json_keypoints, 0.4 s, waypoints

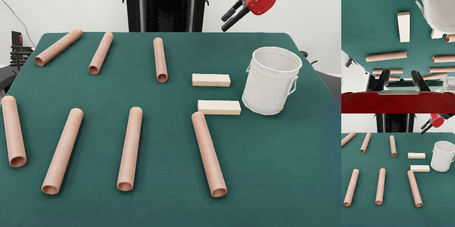R 499 132 154, -7 -62 -78, 99 -11 -1, 39. Camera 1063 0 404, -73 3 -68, 0 100 3
{"arm": {"points": [507.7, 206.5, 248.2, 470.1, 135.5, 154.4, 528.6, 129.3, 154.1]}}

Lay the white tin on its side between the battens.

{"arm": {"points": [550.8, 325.2, 229.6, 511.9, 244.2, 145.1, 569.1, 237.3, 145.0]}}
